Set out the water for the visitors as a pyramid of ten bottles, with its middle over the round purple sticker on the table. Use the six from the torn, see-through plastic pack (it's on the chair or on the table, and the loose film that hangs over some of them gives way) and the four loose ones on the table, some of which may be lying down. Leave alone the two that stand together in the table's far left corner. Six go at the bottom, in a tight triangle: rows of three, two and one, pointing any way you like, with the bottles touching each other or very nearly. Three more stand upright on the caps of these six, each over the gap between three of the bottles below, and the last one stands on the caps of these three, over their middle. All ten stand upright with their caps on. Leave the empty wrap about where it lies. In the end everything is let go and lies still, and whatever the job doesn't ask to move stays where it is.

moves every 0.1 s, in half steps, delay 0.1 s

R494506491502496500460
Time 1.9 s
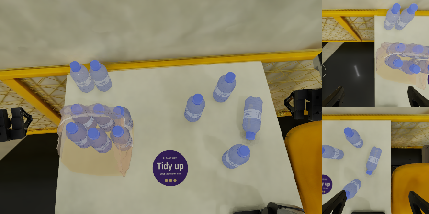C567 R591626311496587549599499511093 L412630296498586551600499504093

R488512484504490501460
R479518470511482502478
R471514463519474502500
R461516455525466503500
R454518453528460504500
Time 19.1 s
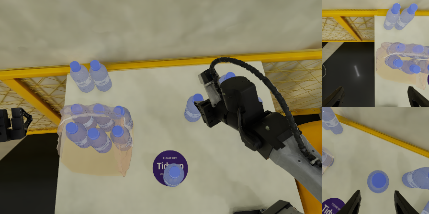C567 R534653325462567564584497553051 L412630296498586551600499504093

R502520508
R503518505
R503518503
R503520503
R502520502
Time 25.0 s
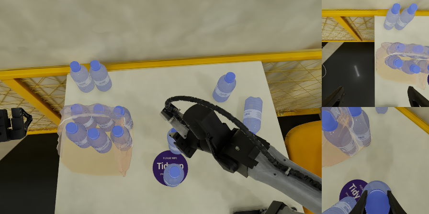C567 R511662303448575541559497581030 L412630296498586551600499504093

R471448498513498520490
R474448502513498520490
R477444505513500520490
R477444507513500520490
R479444507512498518490
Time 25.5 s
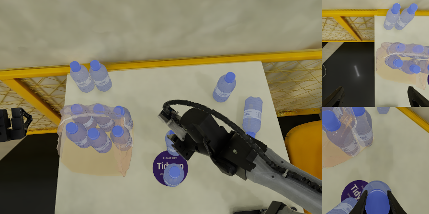C567 R510663302448575541559497580030 L412630296498586551600499504093

R479444507512498518490
R480446504512498516490
R482454504509498514490
R487466505507498511490
R491478506503500505490
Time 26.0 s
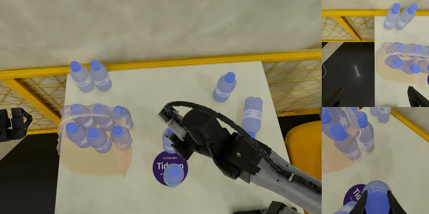C567 R508658302443570544559497581030 L412630296498586551600499504093

R495486505
R497492503
hold
R502504500
R502506500
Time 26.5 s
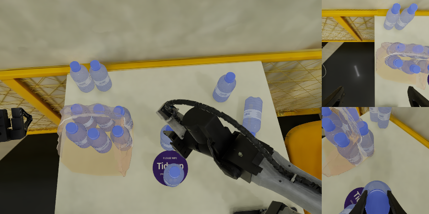C567 R507655303442568545559497580029 L412630296498586551600499504093

R502504500
R502506500
R502504500
R502504500
R502504500
R502504500
R502504500
R500512498
R499518496
R496528493
R494538491
R494542491
R497544495
R498542498
R498538498
R497538497
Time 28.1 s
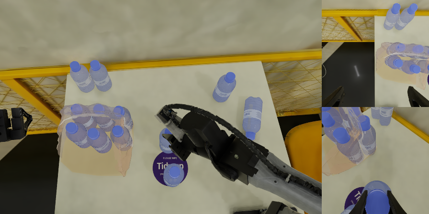C567 R506659302442568544559498581029 L412630296498586551600499504093

R497538497
R497536497
R498532498
R500526498
R500522500
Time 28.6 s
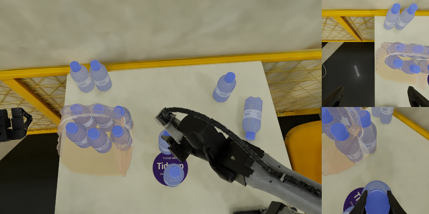C567 R506662302442568544559498581029 L412630296498586551600499504093

R502522498
R502522498
R502524498
R502520498
R502512498
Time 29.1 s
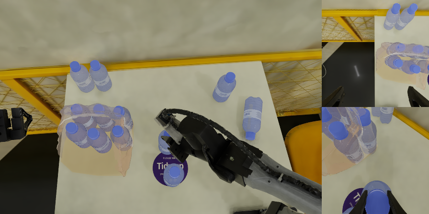C567 R506664301442568545559498581029 L412630296498586551600499504093

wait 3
R502504500
R502504500
R502504500
hold
R502504500
R502504500
R502504500
R502504500500498498523
R502504500500498498523
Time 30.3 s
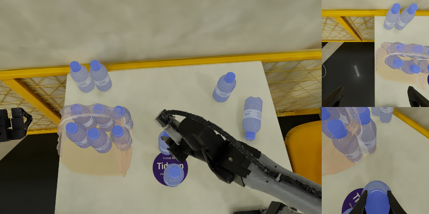C567 R506664301442568545559497581030 L412630296498586551600499504093

R502504500500498498520
R507510494
R509512494497498495500
R508512492497498495500
R512502489497500495500
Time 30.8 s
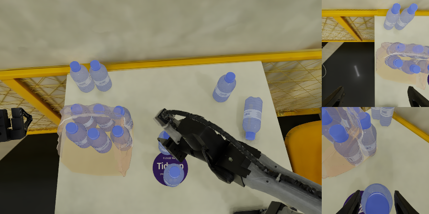C567 R505663302440566546559497581051 L412630296498586551600499504093

R515492486497500495500
R523472485497502497500
R527450482498504498500
R536434478500514500500
R545426473500522502500
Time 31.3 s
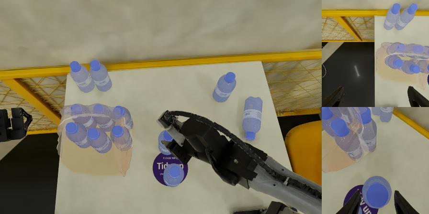C567 R508661300442568545559497581051 L412630296498586551600499504093

R566446473498534500500
R581464480498542498500
R592490491495548497500
R598510498495550497500
R601530502495550495500
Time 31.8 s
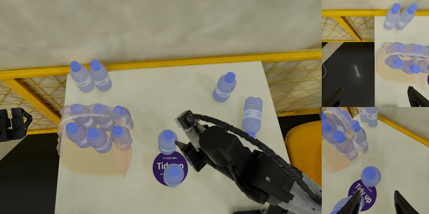C567 R519650295449565556573498569051 L412630296498586551600499504093

R603536503495550495500
R602532506495552495500
R602530508497552497500
R600532506497552497500
R601536502497550497500
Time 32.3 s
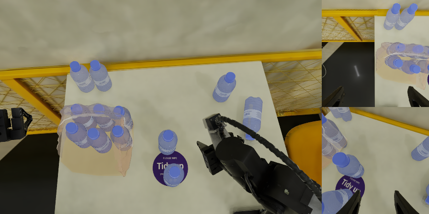C567 R536656294466567566588498547051 L412630296498586551600499504093

R601536502498550498500
R600536500500550498500
R598538500500550498500
R596540499499548496500
R595542501499548496500
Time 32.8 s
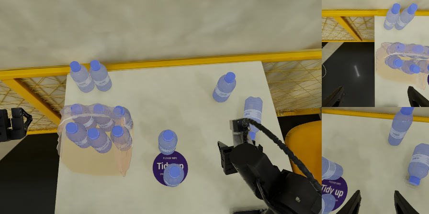C567 R553662294485568572598499521051 L412630296498586551600499504093

R592544500499546496500
R590548500499544496500
R586548501499542494500
R560532501499530496500
R549526507502526498500
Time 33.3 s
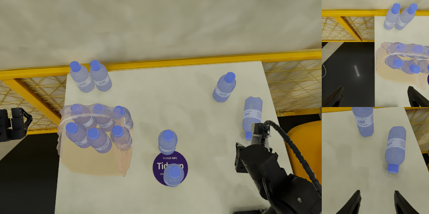C567 R569672293505569572600497496051 L412630296498586551600499504093

R541526511504524499500
R544532513504524499500
R531520509504516499500
R520514516506512501500
R515512519506508501500
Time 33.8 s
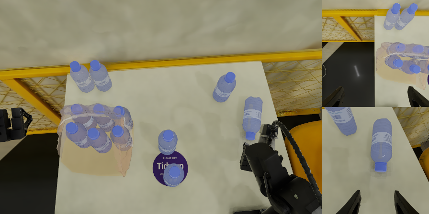C567 R576677293514570570599497483051 L412630296498586551600499504093

R512516518504506501500
R510516516
R505514515
R505514515504502501500
R505514513
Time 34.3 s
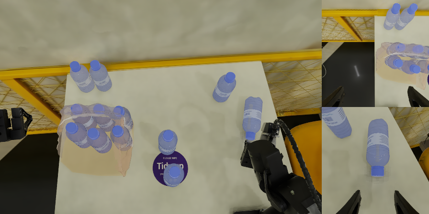C567 R579680296516569571598498480051 L412630296498586551600499504093

R505512513
R502506510
R502502508
R501500504
hold
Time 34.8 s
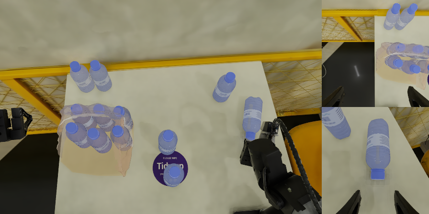C567 R579682297516568572598498480051 L412630296498586551600499504093

R504502501
R504502499
R504502499
hold
hold
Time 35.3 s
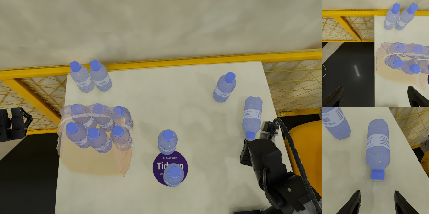C567 R579682297516568572598498480051 L412630296498586551600499504093

hold
R503506505
R504514509
R504526518500502498500
R501532524
R501534533
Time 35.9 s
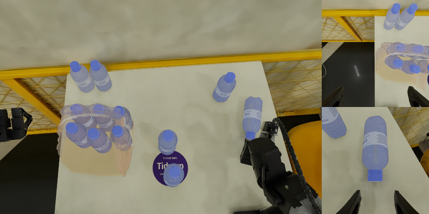C567 R581686298518569570597497478051 L412630296498586551600499504093

R500528537507498503500
R496518538509498504500
R493502530511496504500
R491498531511496504500
R493502524509498504500
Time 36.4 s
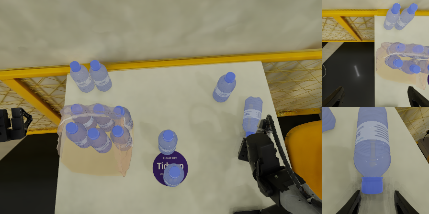C567 R582693302520570569597495477051 L412630296498586551600499504093

R496510519
R498510517
R496508519
R496508519
R496506517
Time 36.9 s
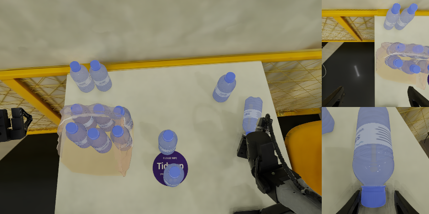C567 R582696305520569570597496477051 L412630296498586551600499504093

R497502513
R496498509
R495498505
R495498503
R496500501
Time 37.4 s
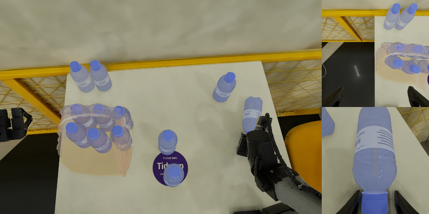C567 R582696307519568571597497477051 L412630296498586551600499504093

R496500501
R496500501
R498500500500498500460
R498500500500498500460
R498500500500498500467
R498500500500500498471
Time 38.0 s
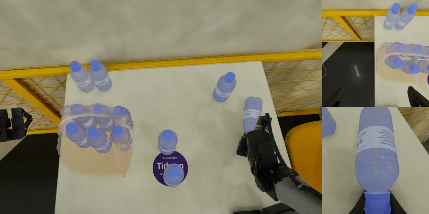C567 R582696307518568571597497478030 L412630296498586551600499504093

R498500500500500498471
R500500500500500500471
R500488510506502501490
R499476523513502501490
R498452529517502502490
R495430534519504502490
R493404530517504502490
R488382529515506505490
R481370525508512508490
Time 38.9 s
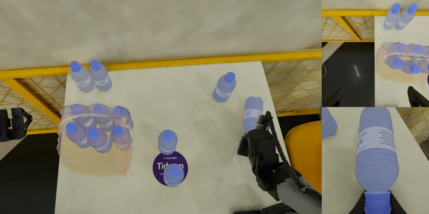C567 R582692307518569570598496478030 L412630296498586551600499504093

R472374512498516509490
R468396495484522510490
R468416478474528510490
R471436470466534512490
R472444465463536510490
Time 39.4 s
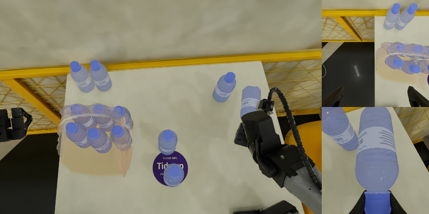C567 R573675308515577562597501475030 L412630296498586551600499504093

R471448463464536514490
R466448460465534516490
R462452459465532518490
R460456458463532519490
R457458456464530521490
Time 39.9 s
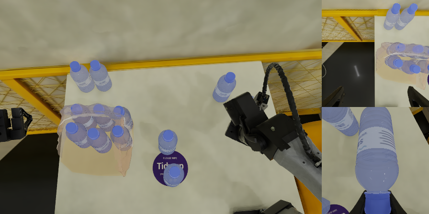C567 R564668303515592536591501459030 L412630296498586551600499504093

R459460454462530523490
R456458452462528523490
R454458451462528523490
R454460453464524522490
R461462454466522522490
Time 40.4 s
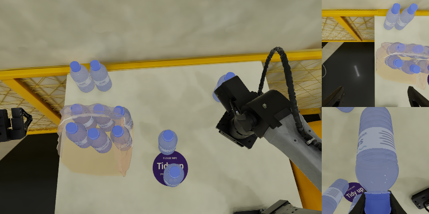C567 R555664298504599512584503445030 L412630296498586551600499504093

R468464458471518519490
R482470467480514511490
R487472470483512508490
R488474474485510507490
R488474476485510507490
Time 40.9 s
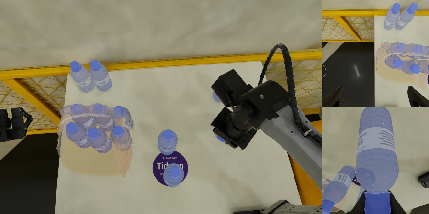C567 R549662294493600498578505438030 L412630296498586551600499504093

R487474478485510507490
R487474478485510507490
R489474478485510507490
R491474477487508507490
R498476480491506504490
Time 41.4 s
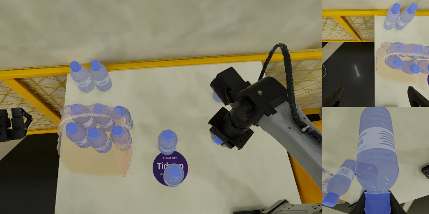C567 R545661293487599492575505435030 L412630296498586551600499504093

R500478484492506502490
R505480485494504499490
R505480487
R505482487
R505482487
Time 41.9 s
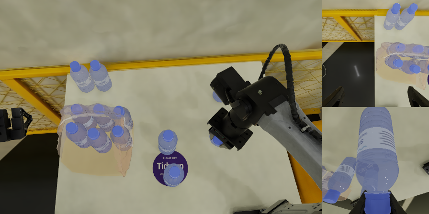C567 R545660292485598490575505434030 L412630296498586551600499504093

R506484488
R506490490
R505494493
R503498495
hold
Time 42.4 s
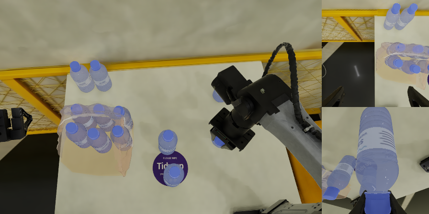C567 R545658291486598488574503433030 L412630296498586551600499504093

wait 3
R495500495499502504490
R490500490494506508490
R483500479487510515490
R479500472482512520490
R475496461473512527490
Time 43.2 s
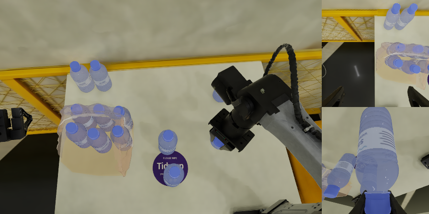C567 R544658289482597485572503431030 L412630296498586551600499504093

R471492455470514531490
R465488453467512536490
R460486450464510539490
R448490460466504539490
R442494470469500534490
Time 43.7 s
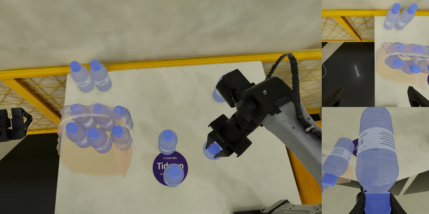C567 R539658283465589472567503426030 L412630296498586551600499504093

R444500478474498529490
R448510489478498521490
R453514492485498516490
R459514493488498511490
R464512494490500510490
